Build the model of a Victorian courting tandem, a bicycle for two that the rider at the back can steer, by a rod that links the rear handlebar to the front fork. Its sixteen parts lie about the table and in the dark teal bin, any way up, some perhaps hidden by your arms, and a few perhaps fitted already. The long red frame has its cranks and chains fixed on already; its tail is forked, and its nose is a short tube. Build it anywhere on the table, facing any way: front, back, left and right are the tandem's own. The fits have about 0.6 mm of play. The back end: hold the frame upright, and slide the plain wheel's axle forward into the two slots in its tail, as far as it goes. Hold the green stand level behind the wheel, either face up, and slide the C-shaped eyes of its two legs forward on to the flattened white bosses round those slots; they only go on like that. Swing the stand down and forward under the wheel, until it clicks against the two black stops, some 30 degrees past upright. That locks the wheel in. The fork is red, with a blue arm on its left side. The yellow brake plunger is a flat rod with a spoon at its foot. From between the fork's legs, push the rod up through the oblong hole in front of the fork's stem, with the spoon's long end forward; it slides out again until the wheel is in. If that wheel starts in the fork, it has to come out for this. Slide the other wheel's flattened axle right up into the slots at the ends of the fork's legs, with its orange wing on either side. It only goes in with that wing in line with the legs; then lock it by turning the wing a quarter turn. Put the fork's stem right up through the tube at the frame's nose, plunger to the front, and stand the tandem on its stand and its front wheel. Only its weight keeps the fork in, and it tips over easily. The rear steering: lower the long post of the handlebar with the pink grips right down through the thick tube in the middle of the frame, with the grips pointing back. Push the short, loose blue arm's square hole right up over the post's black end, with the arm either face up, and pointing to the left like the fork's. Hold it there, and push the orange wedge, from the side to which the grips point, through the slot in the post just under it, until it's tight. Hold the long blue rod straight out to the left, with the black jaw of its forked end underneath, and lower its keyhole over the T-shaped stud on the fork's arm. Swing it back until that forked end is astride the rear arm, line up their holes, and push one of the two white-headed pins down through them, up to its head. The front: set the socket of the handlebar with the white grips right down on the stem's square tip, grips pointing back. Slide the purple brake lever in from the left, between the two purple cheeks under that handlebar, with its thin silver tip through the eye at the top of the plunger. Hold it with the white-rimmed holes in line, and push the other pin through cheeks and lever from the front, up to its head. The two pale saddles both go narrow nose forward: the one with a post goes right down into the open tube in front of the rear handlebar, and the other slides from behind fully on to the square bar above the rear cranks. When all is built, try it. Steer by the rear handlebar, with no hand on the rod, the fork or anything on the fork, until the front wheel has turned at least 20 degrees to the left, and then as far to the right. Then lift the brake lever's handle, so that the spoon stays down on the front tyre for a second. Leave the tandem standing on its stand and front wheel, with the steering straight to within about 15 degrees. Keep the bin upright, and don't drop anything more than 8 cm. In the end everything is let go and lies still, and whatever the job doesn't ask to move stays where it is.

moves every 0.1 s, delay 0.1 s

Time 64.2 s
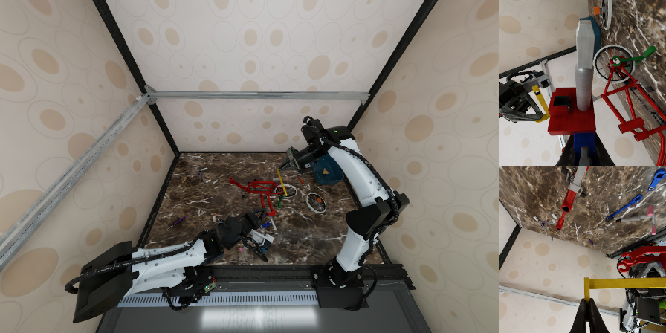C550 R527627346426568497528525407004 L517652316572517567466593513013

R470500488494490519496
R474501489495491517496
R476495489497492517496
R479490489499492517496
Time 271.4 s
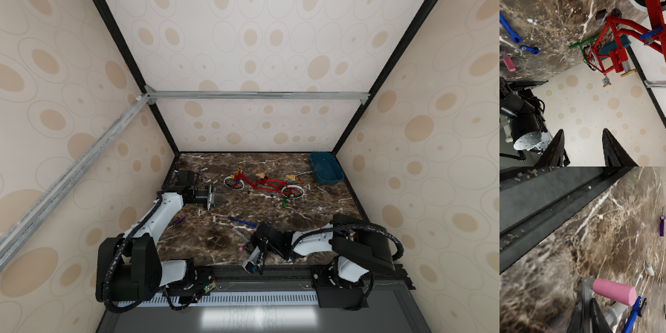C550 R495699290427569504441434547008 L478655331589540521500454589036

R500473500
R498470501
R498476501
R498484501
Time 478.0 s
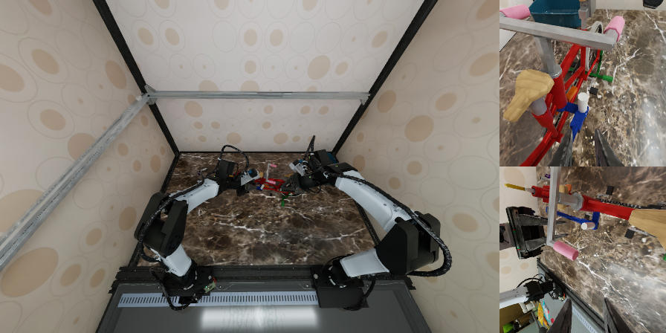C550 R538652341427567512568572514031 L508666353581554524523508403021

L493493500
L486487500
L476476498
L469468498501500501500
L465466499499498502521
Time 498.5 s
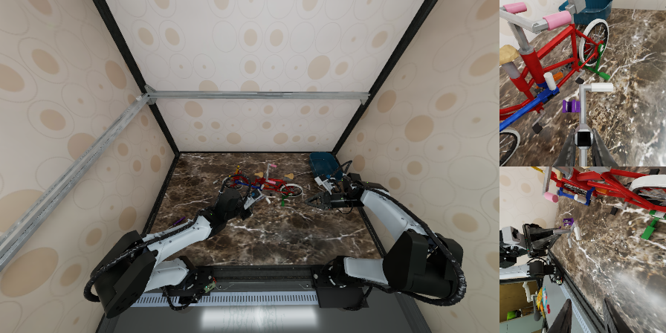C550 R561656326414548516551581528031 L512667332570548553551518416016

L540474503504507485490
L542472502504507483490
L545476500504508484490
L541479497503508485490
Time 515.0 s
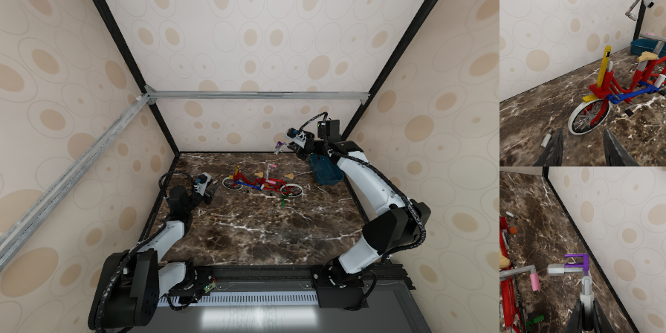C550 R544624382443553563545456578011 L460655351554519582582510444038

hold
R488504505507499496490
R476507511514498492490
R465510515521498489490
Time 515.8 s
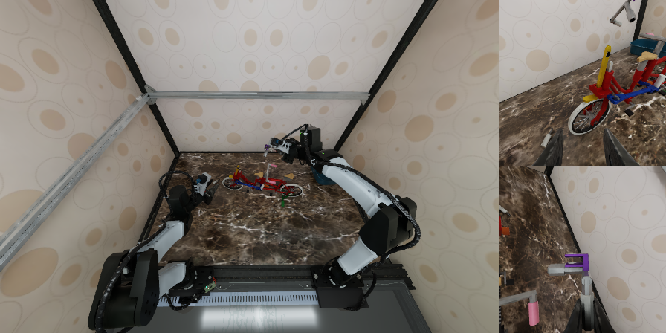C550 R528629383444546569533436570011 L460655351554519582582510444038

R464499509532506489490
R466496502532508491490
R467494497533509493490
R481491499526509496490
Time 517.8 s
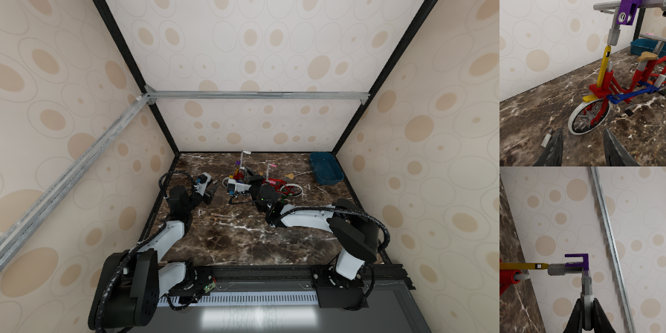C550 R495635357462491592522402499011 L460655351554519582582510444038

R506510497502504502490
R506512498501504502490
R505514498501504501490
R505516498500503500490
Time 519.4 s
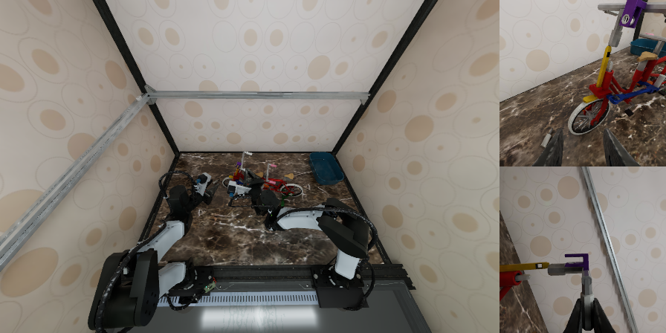C550 R496636356466484593529404494011 L460655351554519582582510444038

R500513502497501495490
R500513502497501495490
R500513502497501495490
R500513502497501495490
R500512502497501495490
R500511502497501496490
R500511502498501496490
R500511501498501496490
R500510501498500496490
R500510501498500496490
R500510501498500496490
R499510500498500497490
R499510500498500497490
R500510500498500497490
R500510501498500497490
R500510501498500497490
R499510500498500497490
R499510500498500497490
R499510500498500497490
R500510501498500497490
R500510501498500497490
R499510500498500497490
R499510500498500497490
R499510500498500497490
R500510501498500497490
R499510500498500497490
R499510500498500497490
R499510500498500497490
R500510501498500497490
R500510501498500497490
R499510500498500497490
R499510500498500497490
R499510500498500497490
R500510501498500497490
R500510501498500497490
R499510500498500497490
R499510500498500497490
R499510500498500497490
R500510501498500497490
R499510500498500497490
R499510500498500497490
R499510500498500497490
R500510501498500497490
R500510501498500497490
R500510501498500497490
R499510500498500497490
R499510500498500497490
R499510500498500497490
R499510500498500497490
R499510500498500497490
R500510501498500497490
R500510501498500497490
R501506501498500497490
R501502500498500497490
R502496500498500497490
R504491500498500497490
R505486500498500497490
R507481499
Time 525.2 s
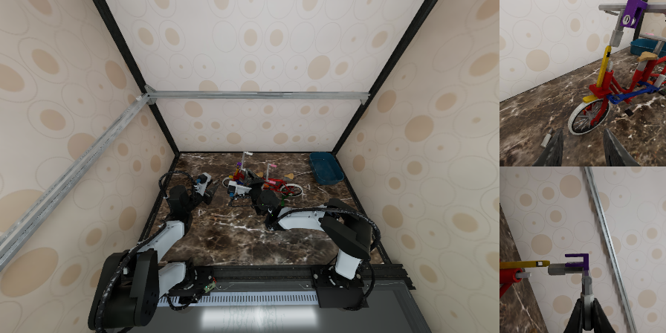C550 R496638356466488593524403496011 L460655351554519582582510444038

R504479499502499503490
R502469499506499510490
R499458499509498516490
R496442500514498523490
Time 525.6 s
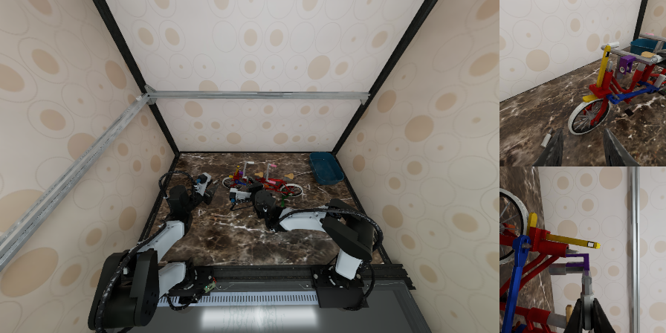C550 R499653356469508595502400509011 L460655351554519582582510444038

R493436499515496526490
R491436498516495527490
R490434498516494527490
R490433497516494528490
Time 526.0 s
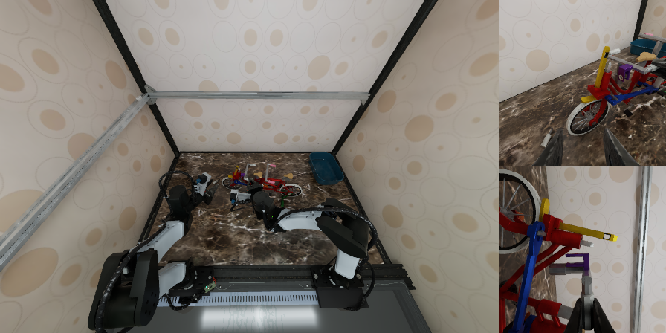C550 R499656357471510595499400510011 L460655351554519582582510444038

R489432497516494528490
R488433497516494529490
R489432497516494528490
R489430497516493528490
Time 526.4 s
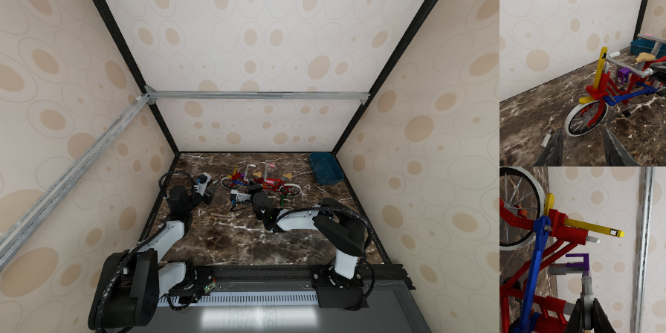C550 R499658357472510595499400510011 L460655351554519582582510444038

R489426497516493529490
R489425497517493529490
R489425497517493529490
R489425497517493529490
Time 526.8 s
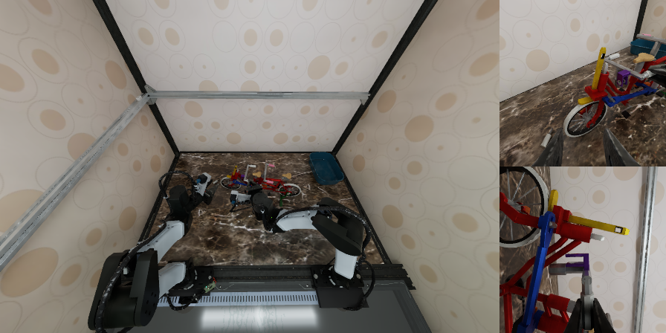C550 R499659357472510595499400510011 L460655351554519582582510444038

R489426497516493528490
R491429497516494527490
R493433497515495526490
R498439497513497523490
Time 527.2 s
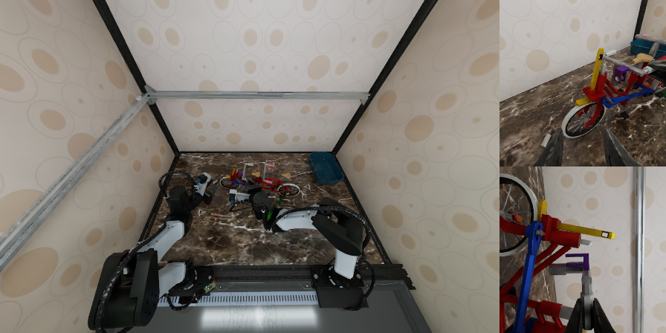C550 R496653357466504594507400506011 L460655351554519582582510444038

R503449498511500519490
R506461499509502515490
R507473500507503512490
R506483500505503508490
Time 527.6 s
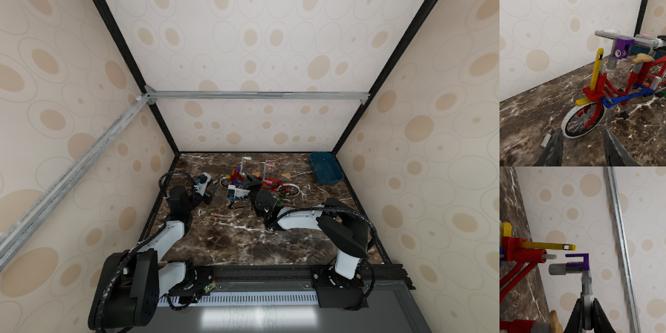C550 R495644357463495593517402501011 L460655351554519582582510444038

R505488500504502506490
R504492500503502504490
R503496500502502503490
R502500500
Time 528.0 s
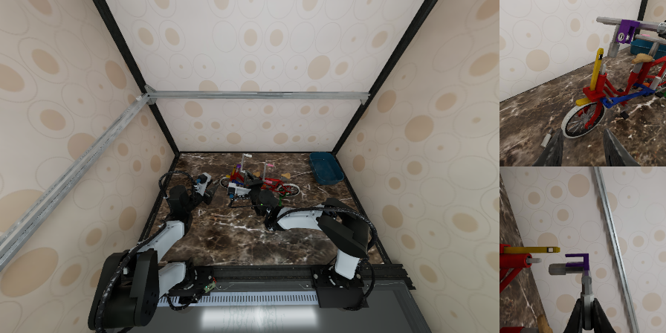C550 R496640357465488593524403497011 L460655351554519582582510444038

R501503500
R499505500
R499506500
R498506500
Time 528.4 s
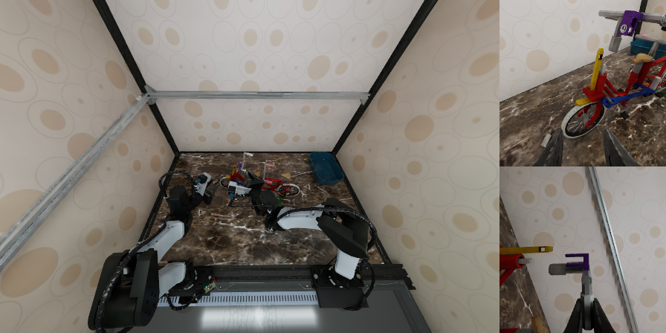C550 R496639357466487593526403496011 L460655351554519582582510444038

R499506500
R499506500
R499506500
R499506500
R499506500
R499506500
R499506500
R499505500
R499506500
R499505501
R500504501
R500502501
hold
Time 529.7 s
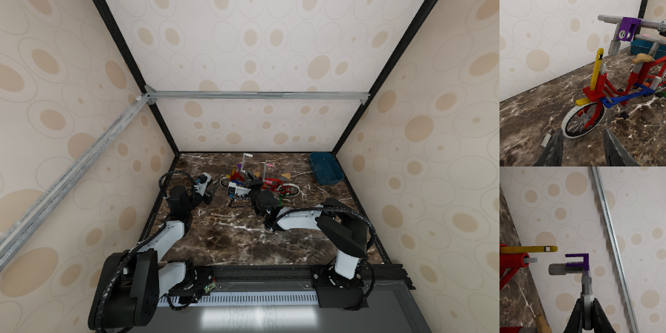C550 R496640357466488593524403496011 L460655351554519582582510444038

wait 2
R499500500
R497501500499500500490
R495501500
R493500500498500500490
R492498501
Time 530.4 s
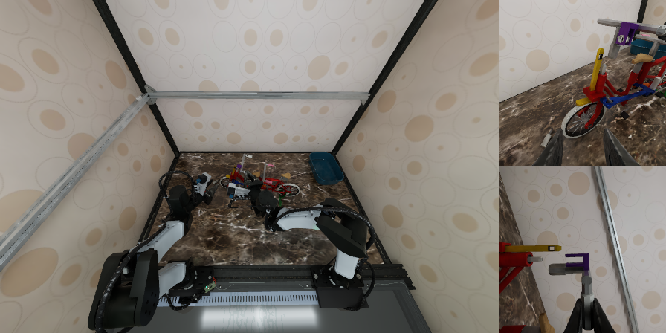C550 R496642357466490593522403497011 L460655351554519582582510444038

R492495501
R493493502499501504490
R493493502500501504490
R493492502500501504490
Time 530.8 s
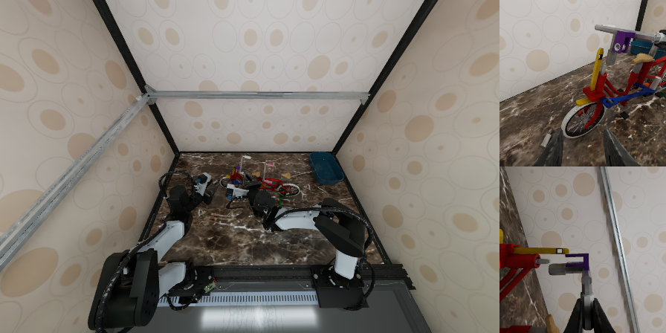C550 R494643356466492594520402499011 L460655351554519582582510444038

R493492502500501504490
R495492501500500504490
R496492501500500504490
R497493501500500504490
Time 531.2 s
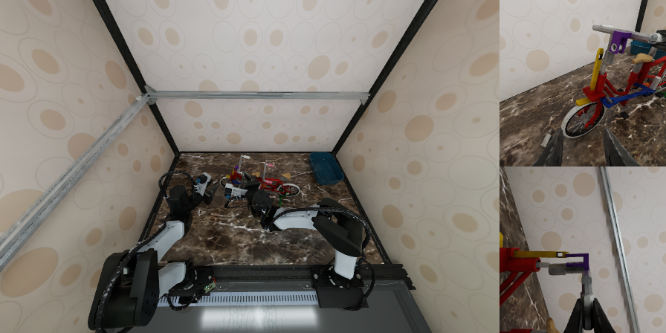C550 R493643357466492594521402499011 L460655351554519582582510444038

R497492501500500504490
R497492501500500504490
R498493501500500503490
R499495500
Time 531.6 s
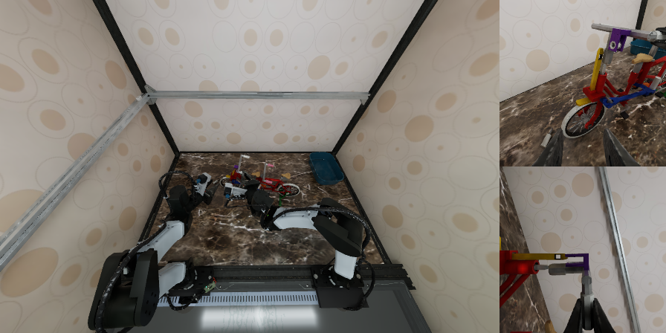C550 R492641357466491594523403499011 L460655351554519582582510444038

R500498500
hold
hold
hold
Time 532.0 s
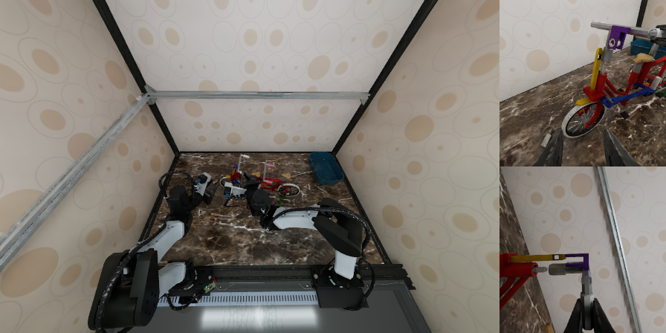C550 R492641357466491594523403499011 L460655351554519582582510444038

hold
hold
R500500500
R500501500
R500502500
R499503500
R499503500
R499502500
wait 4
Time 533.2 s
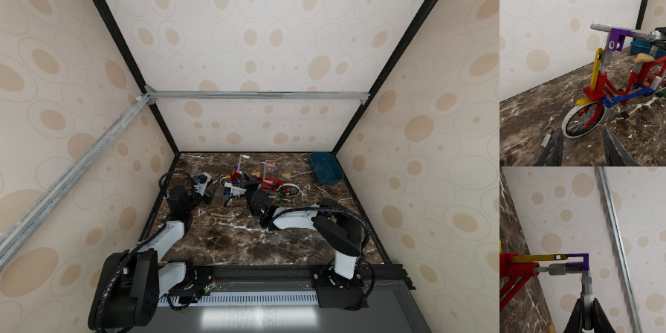C550 R492642357466492594523403500011 L460655351554519582582510444038

R500500500
R500500500
hold
hold
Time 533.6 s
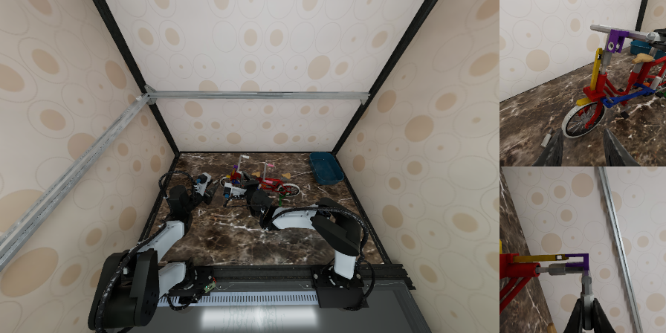C550 R492643357466491594523403499011 L460655351554519582582510444038

hold
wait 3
R499503500
R499505500
R499504500
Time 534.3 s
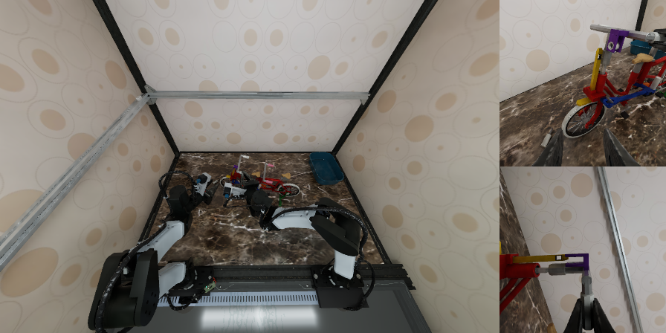C550 R491643357466491594524403499011 L460655351554519582582510444038

R499503500
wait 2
R499502500
R499505500
R498507500
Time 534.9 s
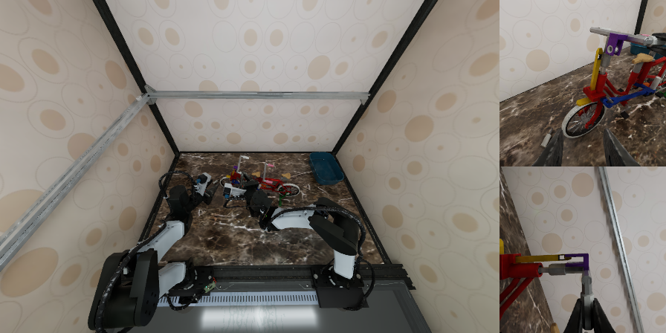C550 R491644357467491594524403499011 L460655351554519582582510444038

R497508500
R498508500
R498506500
R499503500
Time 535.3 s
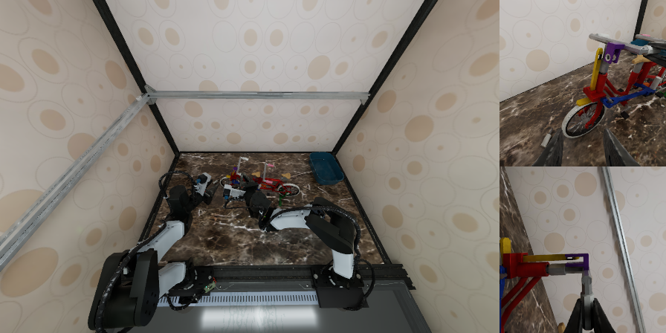C550 R491647357467491594523403499011 L460655351554519582582510444038

hold
hold
hold
R499500499501500500514
hold
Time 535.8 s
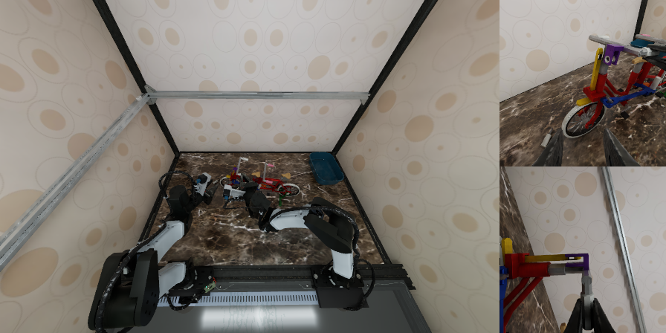C550 R491647357467491594524403499012 L460655351554519582582510444038

hold
R500502500500500499491
R500504501499500498491
R500504501499500498495
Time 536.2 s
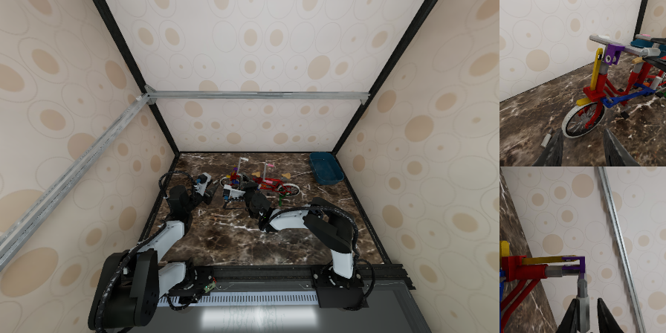C550 R490646357467489594525403498016 L460655351554519582582510444038

R500503501
R500504501
R501503501
R501504501
R501503501
R501502501499500499519
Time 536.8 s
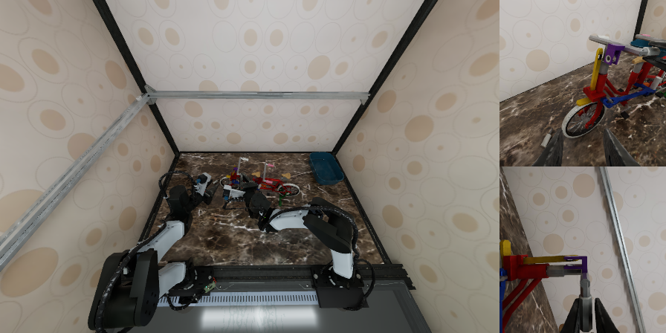C550 R490646357467490594524403498016 L460655351554519582582510444038

R500501500499500500519
R500500500500500500510
hold
hold
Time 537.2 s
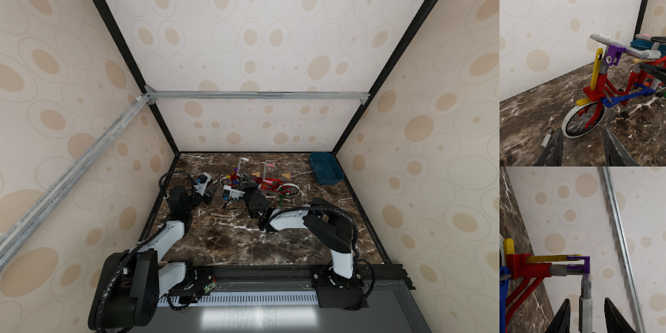C550 R490647357467491594523403499034 L460655351554519582582510444038

hold
R502499496
R503500493
R505500490
R506501486
R507499482
R508494481
R509489482502501503500
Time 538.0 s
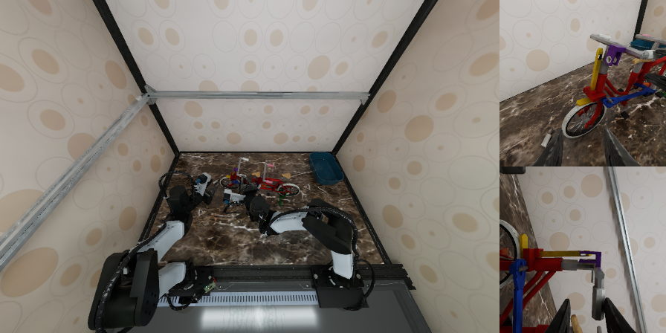C550 R491651354466493594521402500034 L460655351554519582582510444038

R509487487502501503500
R509486489502501504500
R510485489502501504500
R510486488502501504500
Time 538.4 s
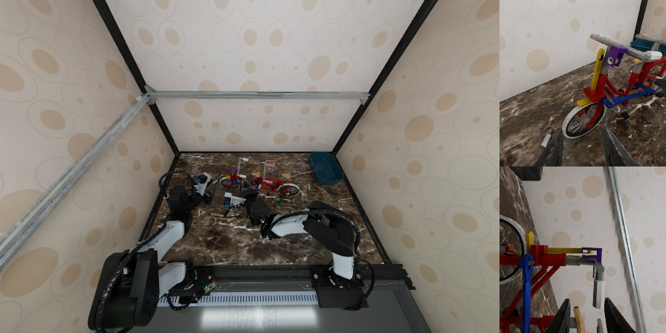C550 R492652351466494594520402501034 L460655351554519582582510444038

R509486486502501504500
R508486487502501504500
R508487490502501504500
R507486494502501504500
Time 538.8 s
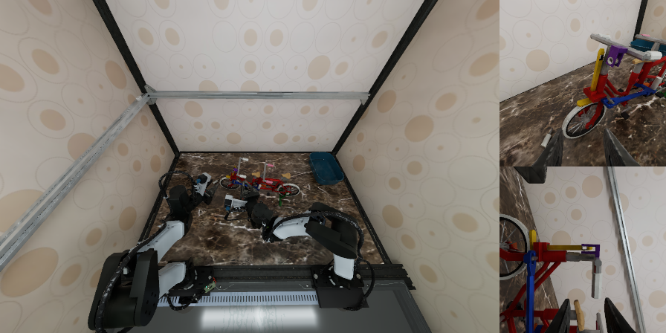C550 R492651348466493594521402501034 L460655351554519582582510444038

R507487496502501504500
R507487496502500503500
R506487496502500503500
R505488497502500503500
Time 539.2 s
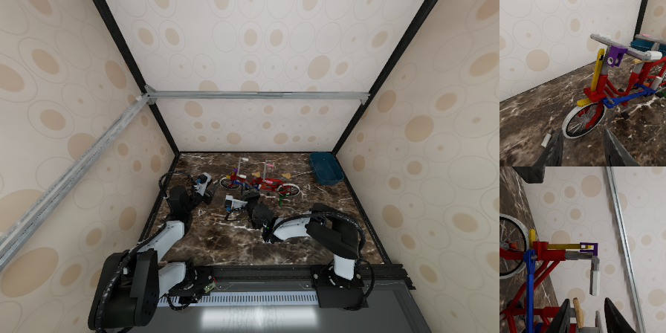C550 R494650347466493594522402500034 L460655351554519582582510444038

R502492498
R501498498
R500502499
R500502499
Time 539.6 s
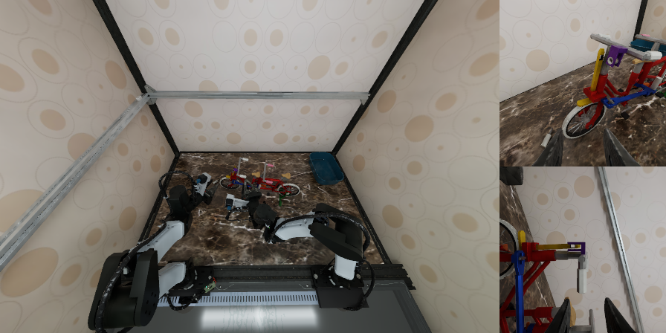C550 R494648347466490594524403499034 L460655351554519582582510444038

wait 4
L498502502497499498500
L496504503495497497500
L493506505491495494500
L491509506488494492500
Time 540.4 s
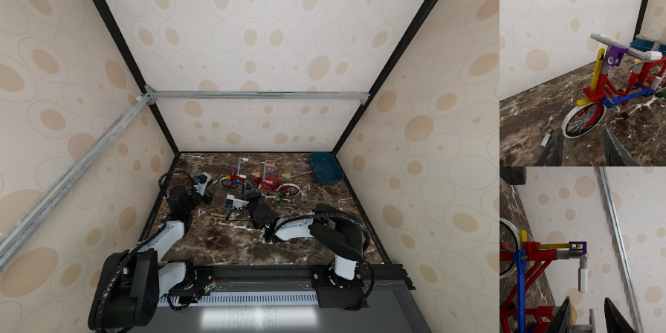C550 R494648347466490594524403499034 L460656351554520582583508444038

L487511508485491490496
L484512510484489489500
L482515510481488487500
L481517510479486486500
